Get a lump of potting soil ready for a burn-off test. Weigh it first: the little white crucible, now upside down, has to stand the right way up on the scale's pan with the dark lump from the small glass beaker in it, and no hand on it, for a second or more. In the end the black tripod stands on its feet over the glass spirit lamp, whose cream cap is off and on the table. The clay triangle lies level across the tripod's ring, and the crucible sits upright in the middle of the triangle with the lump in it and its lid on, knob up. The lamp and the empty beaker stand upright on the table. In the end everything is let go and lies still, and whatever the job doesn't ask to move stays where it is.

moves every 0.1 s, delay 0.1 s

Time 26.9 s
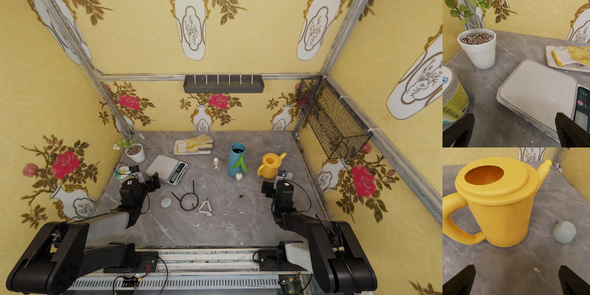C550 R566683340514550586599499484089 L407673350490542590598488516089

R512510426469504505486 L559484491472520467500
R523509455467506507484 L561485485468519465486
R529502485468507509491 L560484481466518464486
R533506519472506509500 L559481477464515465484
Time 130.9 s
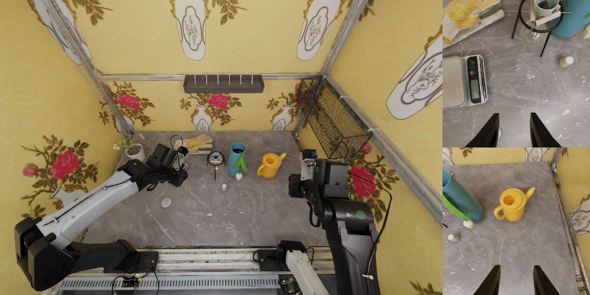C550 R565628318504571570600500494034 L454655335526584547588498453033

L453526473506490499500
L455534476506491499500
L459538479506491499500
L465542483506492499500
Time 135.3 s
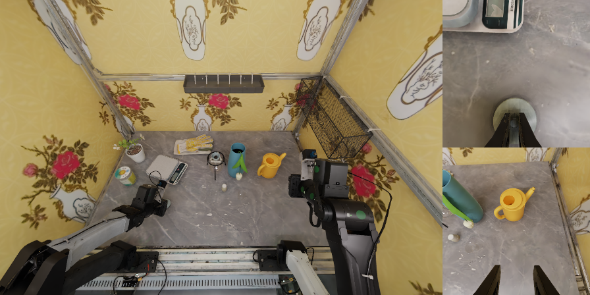C550 R565628318504571570600500494034 L428695322515585551596500471008

L511447507499502501492
L523445515500505500492
L532446519500506501492
L540453524500507501492
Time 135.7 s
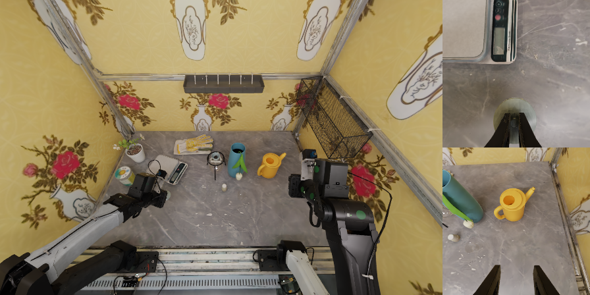C550 R565628318504571570600500494034 L434676328519584552594500466008

L544458528500507501492
L547464531500506501492
L550467534501506500492
L553473535501506500492
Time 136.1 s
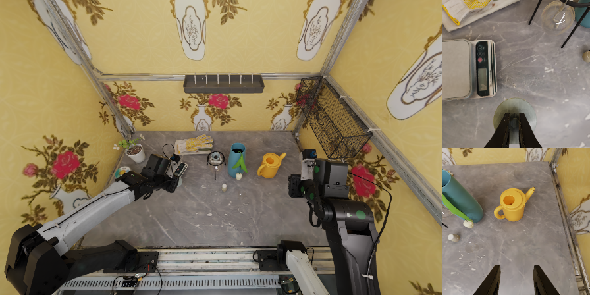C550 R565628318504571570600500494034 L451664340524584549590500457008

L554477536501507500492
L556482536500507500492
L557485535500508500492
L556488533500509500492
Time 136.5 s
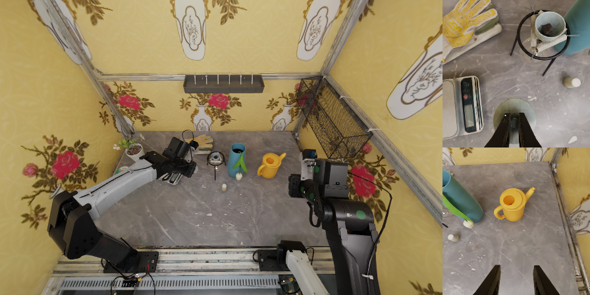C550 R565628318504571570600500494034 L466659352527584547587499451008

L554490530501510500492
L542491522501509500492
L532492515502508500492
L518493505501506501492
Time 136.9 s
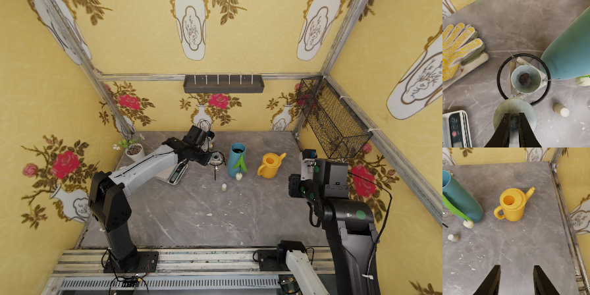C550 R565628318504571570600500494034 L482658364531583546583500444008

L511493499501504500492
L508494496501503500492
L507494495501503500492
L507494496
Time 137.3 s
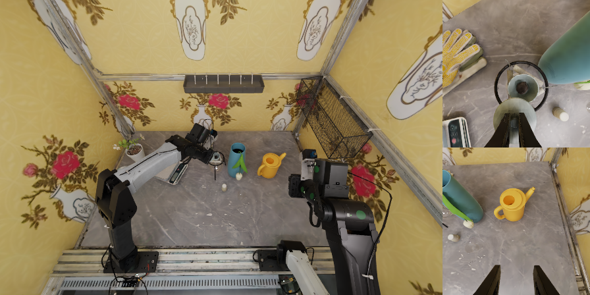C550 R565628318504571570600500494034 L484658366532583546582500443008

L507494496
L507494497
L504495499
L502497500
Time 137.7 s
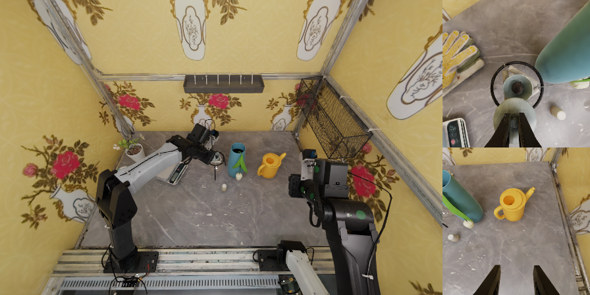C550 R565628318504571570600500494034 L485657365533583545581501441008

L500498501
L500498501
hold
hold
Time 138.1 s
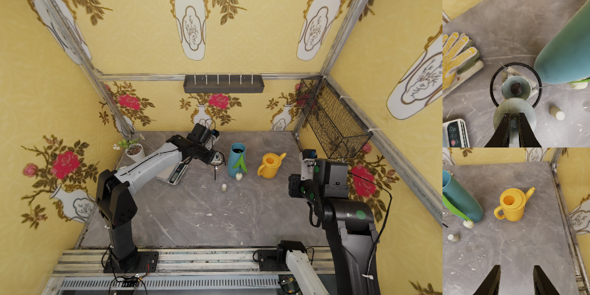C550 R565628318504571570600500494034 L486656365533583545580501441008

hold
L502500502
L504501504499501500492
L510501510
L514504515498502500492
L513509515498502501492
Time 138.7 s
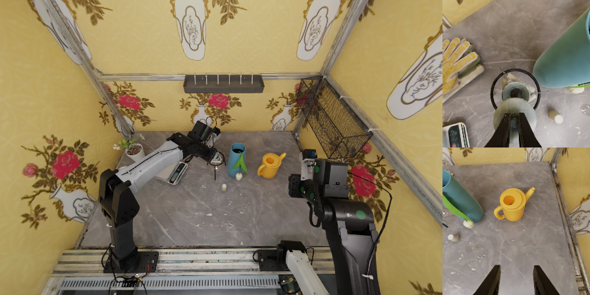C550 R565628318504571570600500494034 L488654367534582546580500440008

L510512512499502501492
L505514506
L503513504
L502512503
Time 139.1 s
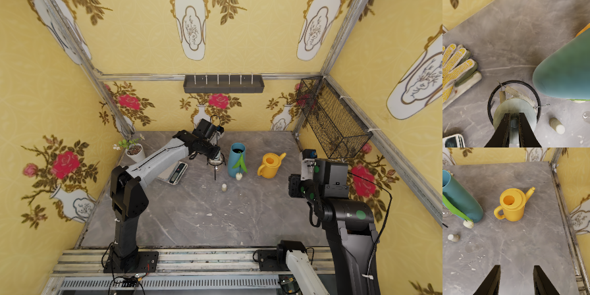C550 R565628318504571570600500494034 L491657371535582545579500439008

L502512503
L501514502
L500516501
L499516500
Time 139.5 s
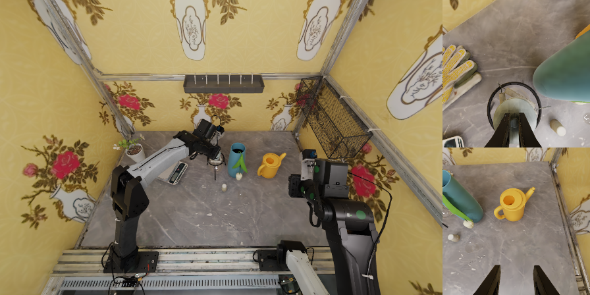C550 R565628318504571570600500494034 L491658371535582545579500438008

L500511500
L500508501
L500507501
L500507501
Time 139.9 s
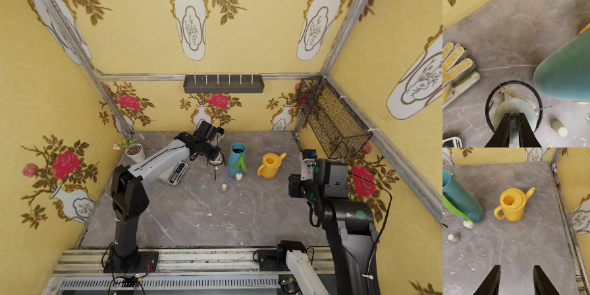C550 R565628318504571570600500494034 L491659371535582545579500438008

L500507500
L500506500
L500504500
hold
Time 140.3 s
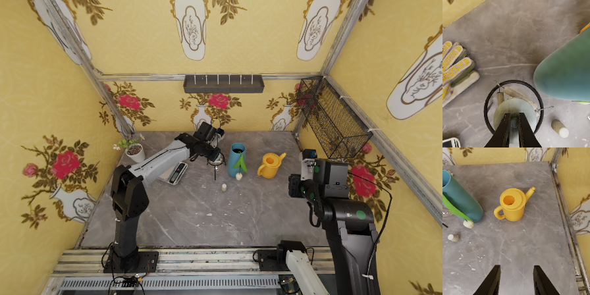C550 R565628318504571570600500494034 L491660371535582545579500438008

hold
hold
hold
hold
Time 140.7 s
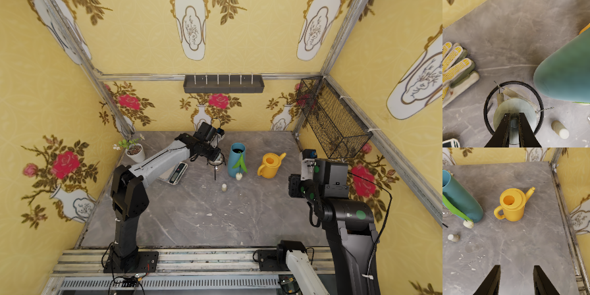C550 R565628318504571570600500494034 L491660371535582545579500438008

L499501500499500500520
L499501500499500500520
L499501500499500500516
hold
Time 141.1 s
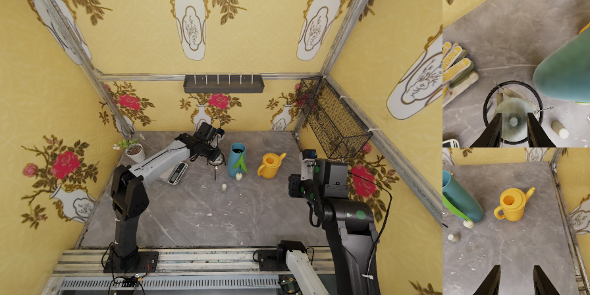C550 R565628318504571570600500494034 L492660371535582545579500438027

hold
hold
L499498498499499501500
L497496496498500502500
L494486493
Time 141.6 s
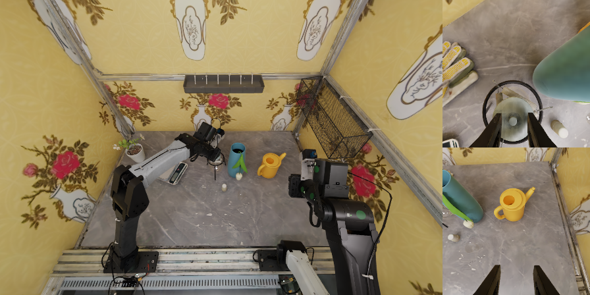C550 R565628318504571570600500494034 L491661371535583544579500438027

L491476491
L487468485
L483460479
L484456480503499498500
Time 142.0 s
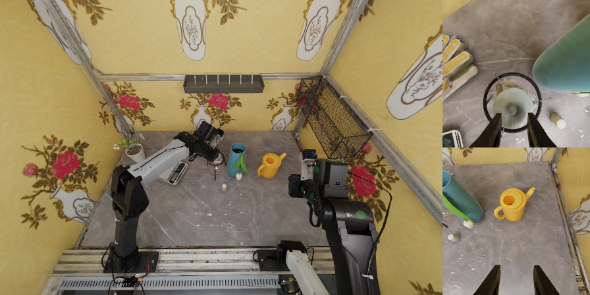C550 R565628318504571570600500494034 L489659368533585541579500438027

L486457483505499497500
L489472489503499498500
L492487493
L494494495
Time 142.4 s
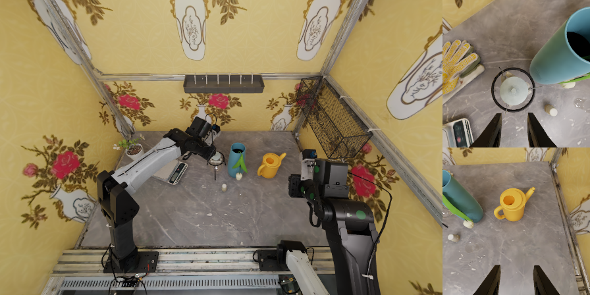C550 R565628318504571570600500494034 L487649365535583544579500438027

L495494495
L496494496
L496494497
L496493497
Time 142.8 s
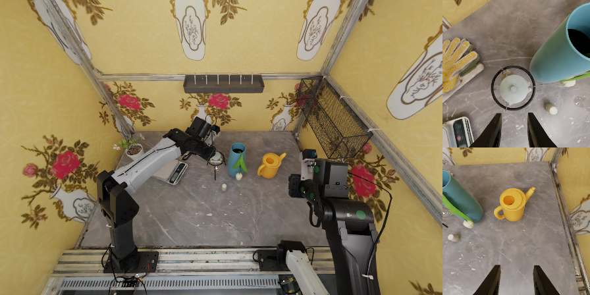C550 R565628318504571570600500494034 L486650364534583543579500438027

L497492498
L498492499
L499494500
L499498500
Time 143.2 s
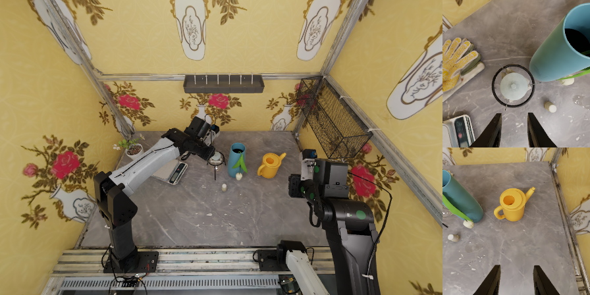C550 R565628318504571570600500494034 L486648363535583544579500438027

hold
hold
hold
hold
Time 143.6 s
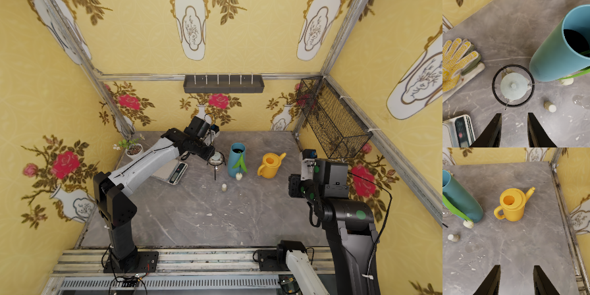C550 R565628318504571570600500494034 L486648363535583544579500438027

hold
hold
hold
hold
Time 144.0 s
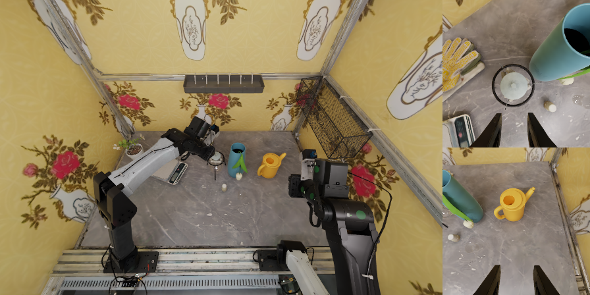C550 R565628318504571570600500494034 L486648363535583544579500438027

hold
hold
hold
hold
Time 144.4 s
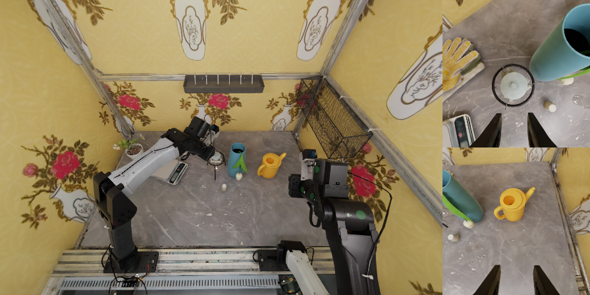C550 R565628318504571570600500494034 L486648363535583544579500438027

done
